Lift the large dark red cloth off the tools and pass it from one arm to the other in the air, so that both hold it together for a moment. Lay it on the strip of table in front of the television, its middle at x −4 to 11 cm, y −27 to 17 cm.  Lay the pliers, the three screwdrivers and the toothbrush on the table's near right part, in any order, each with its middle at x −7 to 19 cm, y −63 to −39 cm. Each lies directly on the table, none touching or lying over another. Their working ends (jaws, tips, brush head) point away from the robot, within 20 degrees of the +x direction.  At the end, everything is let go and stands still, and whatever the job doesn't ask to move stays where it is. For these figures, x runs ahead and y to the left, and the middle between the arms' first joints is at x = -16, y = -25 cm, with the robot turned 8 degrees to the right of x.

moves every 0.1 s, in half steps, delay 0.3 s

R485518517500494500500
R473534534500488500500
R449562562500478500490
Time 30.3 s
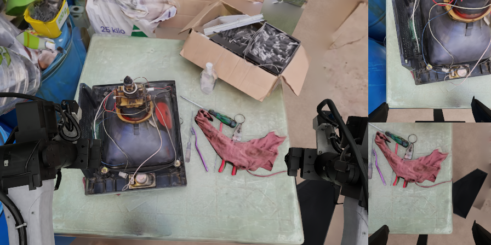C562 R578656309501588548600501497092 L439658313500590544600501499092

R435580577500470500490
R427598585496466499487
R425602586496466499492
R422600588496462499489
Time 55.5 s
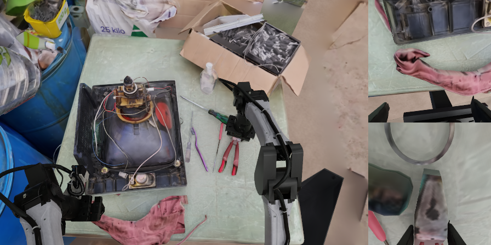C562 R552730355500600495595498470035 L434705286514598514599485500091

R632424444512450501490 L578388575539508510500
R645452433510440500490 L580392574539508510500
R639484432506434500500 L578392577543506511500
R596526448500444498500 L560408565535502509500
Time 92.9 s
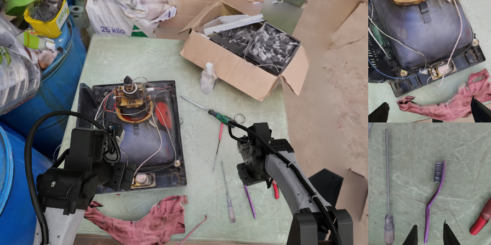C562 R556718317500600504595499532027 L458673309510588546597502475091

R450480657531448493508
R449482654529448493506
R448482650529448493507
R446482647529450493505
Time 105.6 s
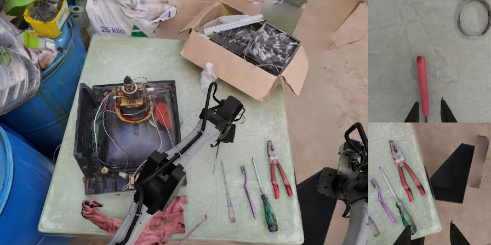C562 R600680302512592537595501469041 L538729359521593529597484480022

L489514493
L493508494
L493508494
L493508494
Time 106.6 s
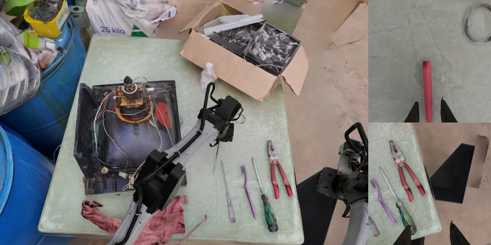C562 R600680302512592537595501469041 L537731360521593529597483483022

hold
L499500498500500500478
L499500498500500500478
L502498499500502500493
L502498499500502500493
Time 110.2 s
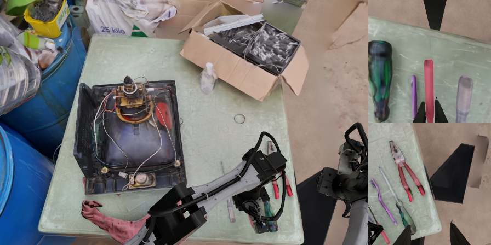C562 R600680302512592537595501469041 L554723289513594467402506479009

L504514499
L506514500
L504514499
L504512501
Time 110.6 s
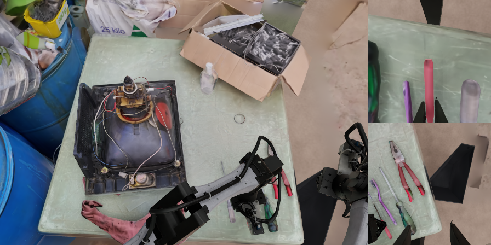C562 R600680302512592537595501469041 L554728289513594468402507482009

L504508501
L504502501
L503498503
L503496503
L503496503
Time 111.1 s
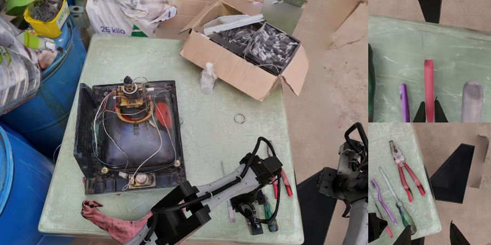C562 R600680302512592537595501469041 L554730289512594467402506483009

L504496501
L504496501
L503496503
L503496503
L504496501
L504496501
L502498500
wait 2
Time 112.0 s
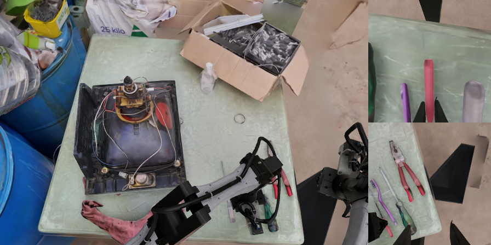C562 R600680302512592537595501469041 L554730289512594467402507483009

hold
L500500500500500500514
L500500500500500500511
L500500500500500500507
hold
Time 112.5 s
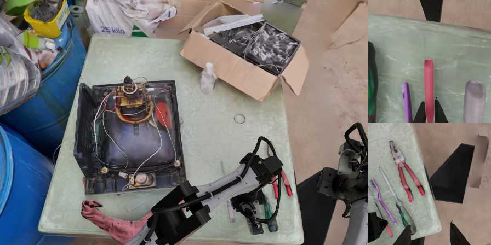C562 R600680302512592537595501469041 L554730289512594468402507483010

hold
hold
hold
hold
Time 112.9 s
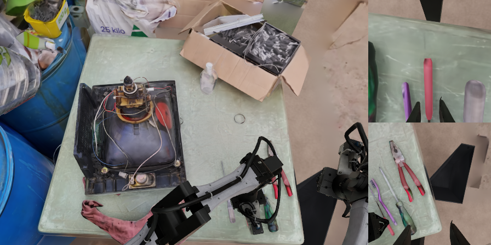C562 R600680302512592537595501469041 L554730289512594468402507483019

L496474507
L492448516
L483418527502494499500
L477402535505488495500
L443388539517456490500
L420366540531428483500
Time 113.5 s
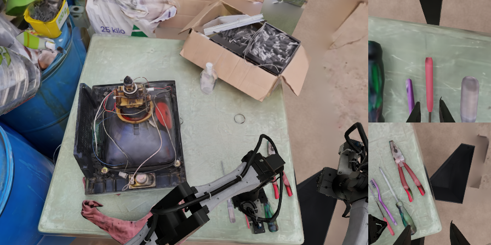C562 R600680302512592537595501469041 L554725290512594467402506483019

L392350529535402484500
L381360522533386485500
L369396521521378489500
L360422523513374489500
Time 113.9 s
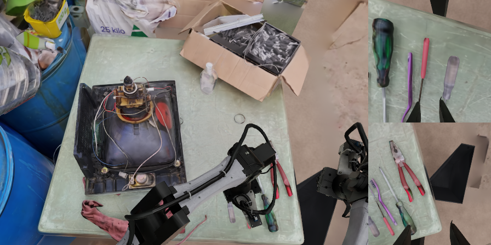C562 R600680302512592537595501469041 L545707296526595485410519460019

L359438528505376487500
L361442529504380483500
L365450528499386479500
L370458525498390477500
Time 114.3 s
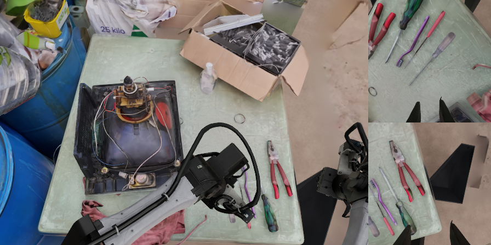C562 R600680302512592537595501469041 L529692298535593512441531425019

L375466522494396476500
L378474517492400475500
L381478513490404475500
L386482511488406472500
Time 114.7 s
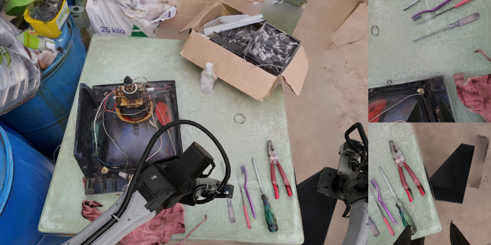C562 R600680302512592537595501469041 L508681303533588534499536407019

L388482509488408472500
L389484507488410472500
L389484505489412470500
L391482508491412471500
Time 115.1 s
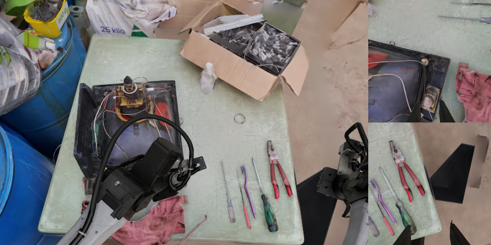C562 R600680302512592537595501469041 L493676307527586543541531414019

L391478506491414471500
L393472506493416469500
L412464507499430473500
L433464504502444476500
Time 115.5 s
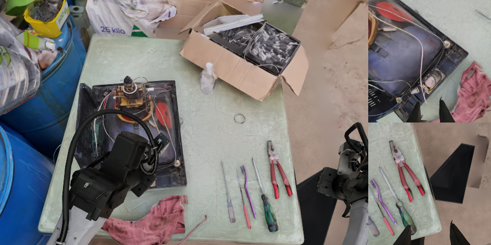C562 R600680302512592537595501469041 L475673309516586548579519441019

L466474498502466482500
L485484494503482488500
L496490493502492492500
L498492493501494494500
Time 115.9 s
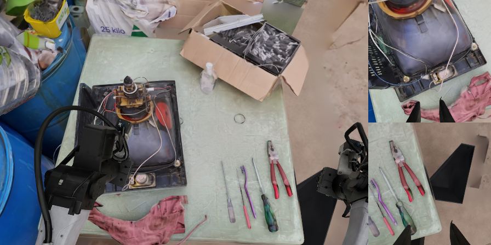C562 R600680302512592537595501469041 L460670312506586550596509473019

L496492493501496494500
L496492493503496497500
L497490495
L499492496
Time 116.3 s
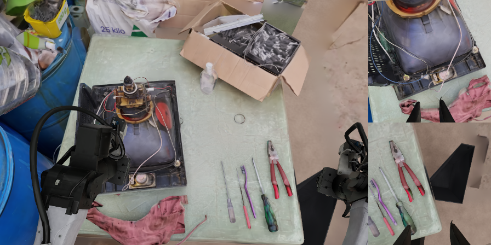C562 R600680302512592537595501469041 L459669312507586550597506477019

L499494496
hold
hold
hold
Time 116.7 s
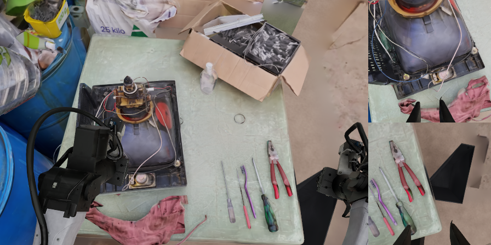C562 R600680302512592537595501469041 L459668311507586551598505478019

hold
hold
hold
hold
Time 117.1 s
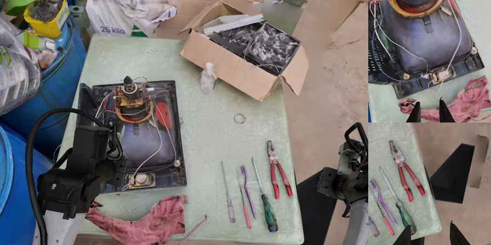C562 R600680302512592537595501469041 L459668311507586551598505478019

hold
hold
hold
hold
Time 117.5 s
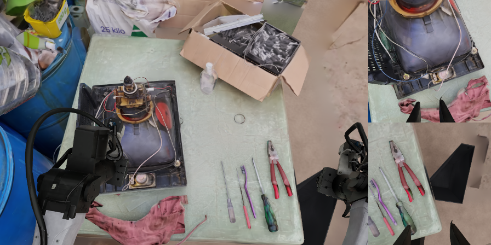C562 R600680302512592537595501469041 L459668311507586551598505478019

hold
hold
hold
hold
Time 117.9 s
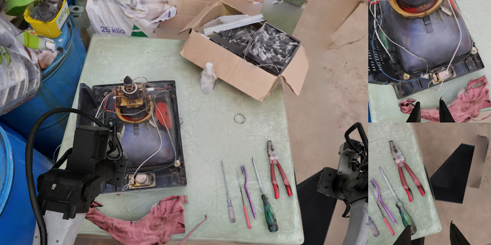C562 R600680302512592537595501469041 L459668311507586551598505478019

done
